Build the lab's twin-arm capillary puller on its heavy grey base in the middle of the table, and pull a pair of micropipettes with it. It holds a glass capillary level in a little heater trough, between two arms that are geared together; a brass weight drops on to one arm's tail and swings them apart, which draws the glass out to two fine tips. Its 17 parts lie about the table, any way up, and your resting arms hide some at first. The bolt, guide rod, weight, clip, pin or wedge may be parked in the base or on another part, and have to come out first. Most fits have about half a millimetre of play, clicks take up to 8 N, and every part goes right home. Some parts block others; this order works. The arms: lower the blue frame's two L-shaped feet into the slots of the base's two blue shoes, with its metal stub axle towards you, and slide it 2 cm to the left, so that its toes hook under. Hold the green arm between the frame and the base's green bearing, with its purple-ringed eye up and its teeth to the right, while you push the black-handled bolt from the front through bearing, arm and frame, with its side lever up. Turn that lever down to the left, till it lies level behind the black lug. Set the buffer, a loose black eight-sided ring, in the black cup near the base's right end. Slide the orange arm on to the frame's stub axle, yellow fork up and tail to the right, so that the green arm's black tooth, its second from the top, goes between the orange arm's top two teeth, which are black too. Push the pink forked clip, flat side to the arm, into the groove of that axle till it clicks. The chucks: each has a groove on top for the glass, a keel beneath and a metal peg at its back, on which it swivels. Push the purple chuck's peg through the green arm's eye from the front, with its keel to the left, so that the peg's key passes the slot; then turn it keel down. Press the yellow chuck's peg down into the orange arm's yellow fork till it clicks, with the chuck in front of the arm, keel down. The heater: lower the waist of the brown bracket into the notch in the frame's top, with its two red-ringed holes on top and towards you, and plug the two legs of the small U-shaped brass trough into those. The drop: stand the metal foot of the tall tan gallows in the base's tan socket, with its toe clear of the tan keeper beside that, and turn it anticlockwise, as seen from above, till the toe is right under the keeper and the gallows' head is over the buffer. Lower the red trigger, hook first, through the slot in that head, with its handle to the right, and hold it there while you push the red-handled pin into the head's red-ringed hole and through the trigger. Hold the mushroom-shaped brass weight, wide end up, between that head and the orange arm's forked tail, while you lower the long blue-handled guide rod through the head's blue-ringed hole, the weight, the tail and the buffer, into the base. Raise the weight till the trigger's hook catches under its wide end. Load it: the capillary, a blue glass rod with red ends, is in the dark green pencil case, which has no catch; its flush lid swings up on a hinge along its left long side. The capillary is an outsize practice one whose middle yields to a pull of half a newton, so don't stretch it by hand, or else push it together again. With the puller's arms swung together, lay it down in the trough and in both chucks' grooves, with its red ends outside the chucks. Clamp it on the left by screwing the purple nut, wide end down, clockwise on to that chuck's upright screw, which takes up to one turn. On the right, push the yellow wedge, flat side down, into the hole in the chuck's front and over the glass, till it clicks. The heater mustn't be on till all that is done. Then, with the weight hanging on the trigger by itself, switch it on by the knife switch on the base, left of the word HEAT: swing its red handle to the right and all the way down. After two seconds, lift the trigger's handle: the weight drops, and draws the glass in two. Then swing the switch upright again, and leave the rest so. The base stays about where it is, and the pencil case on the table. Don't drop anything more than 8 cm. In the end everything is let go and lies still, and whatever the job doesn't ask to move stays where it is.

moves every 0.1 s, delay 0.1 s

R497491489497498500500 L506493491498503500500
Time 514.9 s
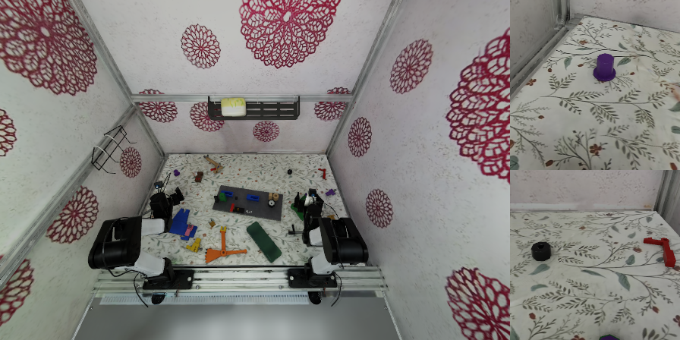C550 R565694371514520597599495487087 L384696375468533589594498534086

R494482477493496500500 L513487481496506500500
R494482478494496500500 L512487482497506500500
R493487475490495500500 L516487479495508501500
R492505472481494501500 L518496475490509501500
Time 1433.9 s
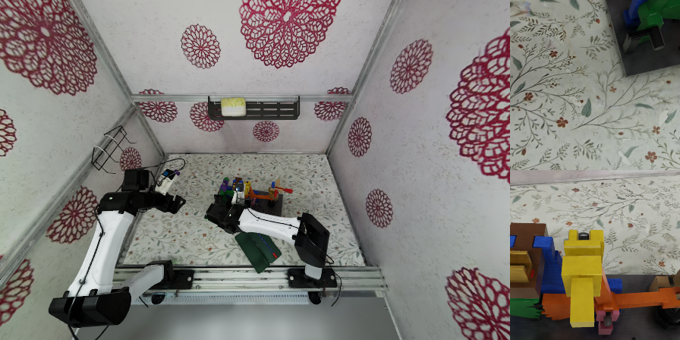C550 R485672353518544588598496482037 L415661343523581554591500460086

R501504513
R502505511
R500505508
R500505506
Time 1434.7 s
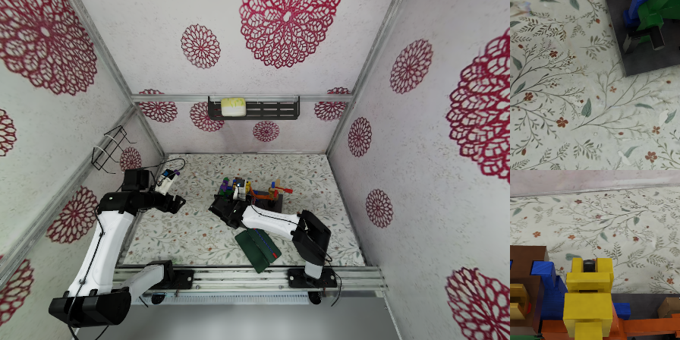C550 R486673360518541589598496482037 L415661343523581554591500460086

R499509501498498501500
R498509499497497501500
R498508497497497501500
R498509497497498501500
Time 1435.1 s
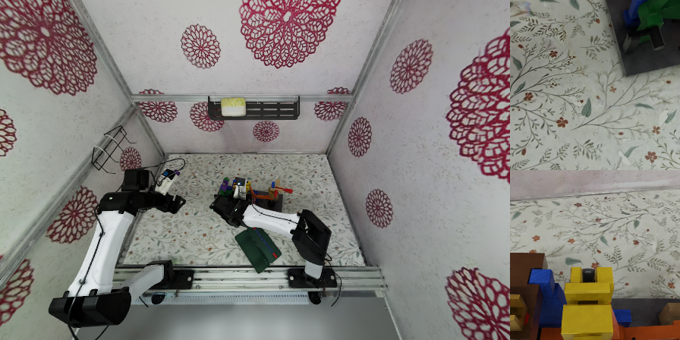C550 R486673362518540590598496482037 L415661343523581554591500460086

R499509497497498502500
R499509497497498502500
R499509497497498502500
R499509497497498502500
R499509497497498501500
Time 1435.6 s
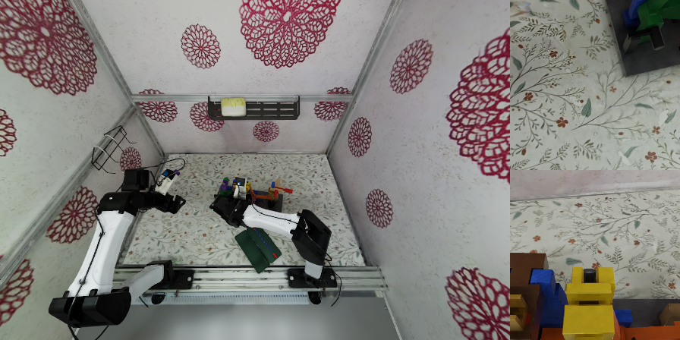C550 R486673362518540590598496482037 L415661343523581554591500460086

R499506497497498501500
R498504498497498502500
R498504498498498502500
R498504498498498502500
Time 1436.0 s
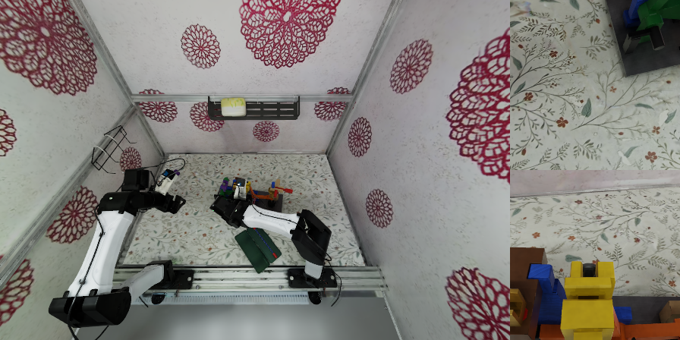C550 R486674362517541589598496483037 L415661343523581554591500460086

R499504498498499502500
R499504497498499501500
R499504497498499501500
R499504497498499501500
R499504497498499501500
R499504497498499501500
R499504497498499501500
R499504497498499501500
R499504497498499501500
R500504498
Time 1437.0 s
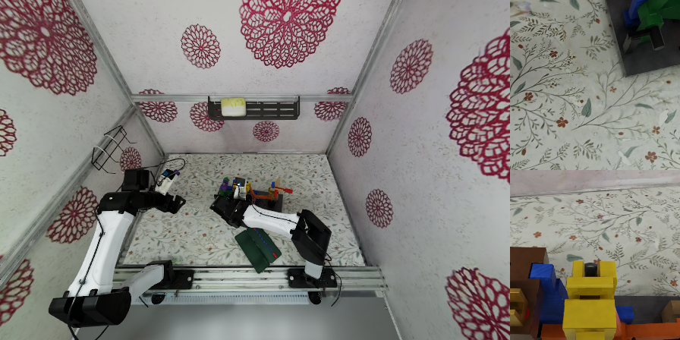C550 R486675362517542589598497483037 L415661343523581554591500460086

R500503498
R500502498
hold
R500500499499499500463
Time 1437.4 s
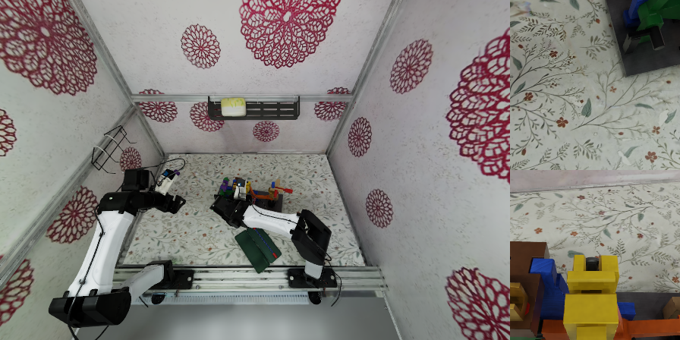C550 R486675361516543589599497483037 L415661343523581554591500460086

R501500499499499500463
R501499499500499500486
R500499499500499501487
R500499499500499501487
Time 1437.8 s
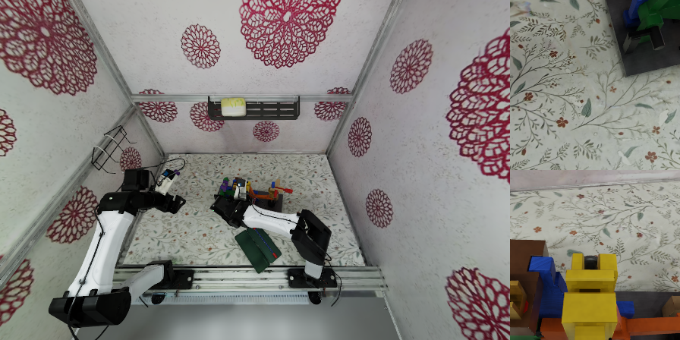C550 R486676361517543589599497483014 L415661343523581554591500460086

R500499499500499501487
hold
hold
hold
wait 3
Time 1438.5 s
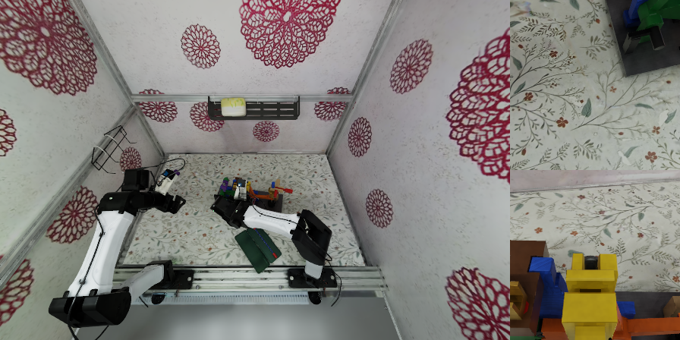C550 R486676361516543589599497484014 L415661343523581554591500460086

hold
R498500497
R496501495498498499490
R496502494
R496503494497498499490
R496504493497498499490
